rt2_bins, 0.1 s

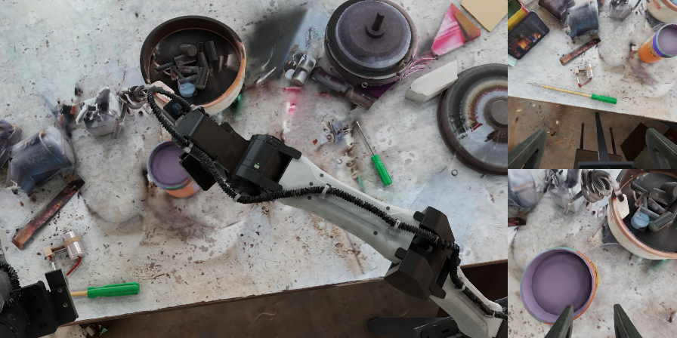R 452 81 160, 50 29 -82, 47 -88 -3, 38. L 279 352 319, 46 0 -89, -2 -100 -1, 94. Camera 155 72 1041, 26 -8 -96, -31 -95 0

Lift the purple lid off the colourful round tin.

0 130 130 123 128 128 128 155 128 128 128 128 128 128 0
